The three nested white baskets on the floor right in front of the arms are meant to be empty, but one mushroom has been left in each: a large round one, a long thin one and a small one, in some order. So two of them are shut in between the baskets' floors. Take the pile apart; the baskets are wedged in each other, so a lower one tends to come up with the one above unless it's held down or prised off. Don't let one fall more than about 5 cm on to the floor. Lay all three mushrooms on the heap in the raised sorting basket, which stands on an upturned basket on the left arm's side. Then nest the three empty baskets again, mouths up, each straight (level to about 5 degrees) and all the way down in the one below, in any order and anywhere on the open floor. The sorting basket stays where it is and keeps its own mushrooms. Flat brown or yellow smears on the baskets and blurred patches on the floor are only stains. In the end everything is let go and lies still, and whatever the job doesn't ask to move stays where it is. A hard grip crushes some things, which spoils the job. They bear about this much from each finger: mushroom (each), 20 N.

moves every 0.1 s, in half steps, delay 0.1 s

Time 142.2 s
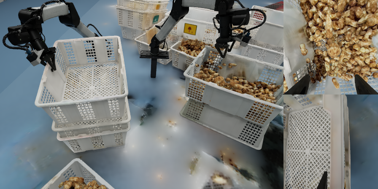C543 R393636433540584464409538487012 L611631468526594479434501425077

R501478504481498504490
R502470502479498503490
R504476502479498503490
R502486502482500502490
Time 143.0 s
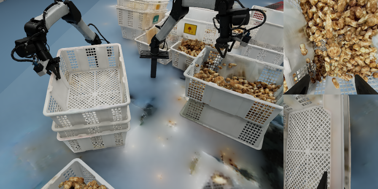C543 R393649434540584463408538485012 L611631468526594479434501425077

R500536498484500502490
R500536498486500502490
R500526502486500502490
R500516502488500502490
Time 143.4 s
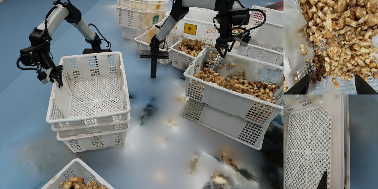C543 R393660433540583460408537484012 L611631468526594479434501425077

R499510504490500503490
R501506506492500503490
R501508508494500503490
R501508508
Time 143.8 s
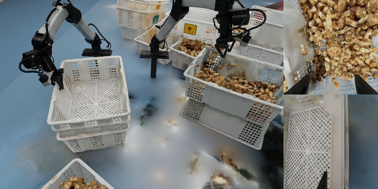C543 R393663433539582459408535482012 L611631468526594479434501425077

R501504508
R501500506
R501500506
R501500508
R501500508
R501500508
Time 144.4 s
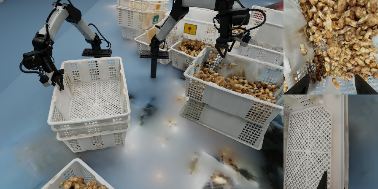C543 R393664433539582458408535482012 L611631468526594479434501425077

R501500508
R501500506
R501500504
R501500504
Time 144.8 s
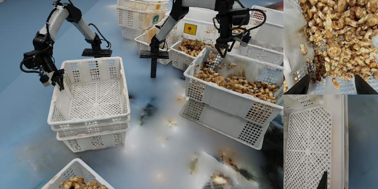C543 R393664434539582457408535483012 L611631468526594479434501425077

hold
hold
hold
hold
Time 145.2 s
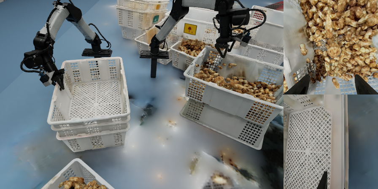C543 R393664434539582457408535483012 L611631468526594479434501425077

hold
hold
R500498500500500502519
R500498500500500502519
R500500500500500502535
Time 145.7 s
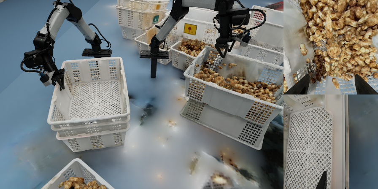C543 R394663434542579456409538482028 L611631468526594479434501425077

R488506500503502508521
R481502508505504511512
R476492513505504511500
R466470526505502511500
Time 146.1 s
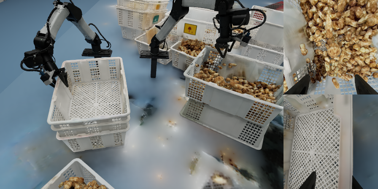C543 R395662434543578455410538481049 L611631468526594479434501425077

R455450539507504511500
R449436548507502509506
R439424551505502509506
R441424553505502509506
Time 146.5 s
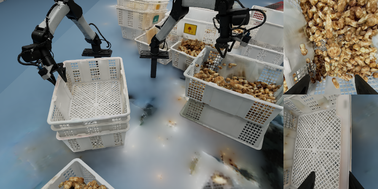C543 R391653438541579455409537481054 L611631468526594479434501425077

R448426558507500507500
R463442552509498505500
R472458545510498503500
R482480534510498503500
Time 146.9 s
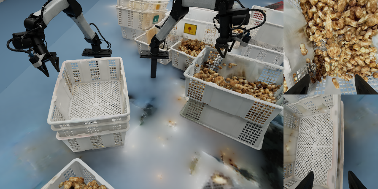C543 R384642442539579453408535481057 L611631468526594479434501425077

R487492526510498501500
R487496521508500503500
R486494514505500505500
R484496514505502505500
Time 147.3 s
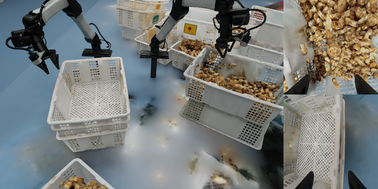C543 R385642444541579455409536481057 L611631468526594479434501425077

R484496514505502505500
R483498510503502504500
R485500506
R491502505
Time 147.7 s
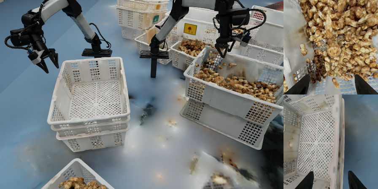C543 R383640445540580455409536482057 L611631468526594479434501425077

R496506503
R496504501
hold
hold
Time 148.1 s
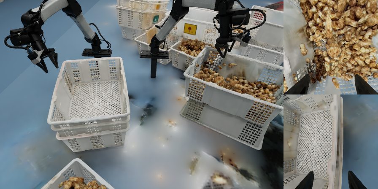C543 R383641446539581456408535482057 L611631468526594479434501425077

hold
hold
hold
hold
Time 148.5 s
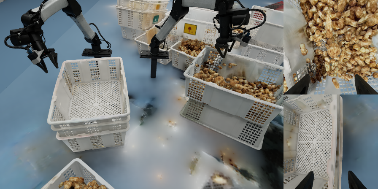C543 R383641446539581456408535482057 L611631468526594479434501425077

hold
hold
hold
hold
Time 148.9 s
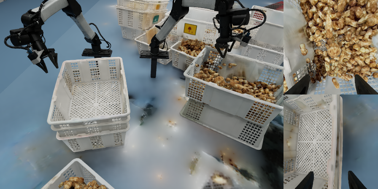C543 R383641446539581456408535482057 L611631468526594479434501425077

hold
hold
hold
hold
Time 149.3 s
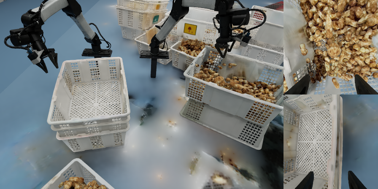C543 R383641446539581456408535482057 L611631468526594479434501425077

hold
hold
hold
hold
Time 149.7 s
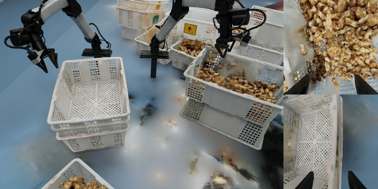C543 R383641446539581456408535482057 L611631468526594479434501425077

done
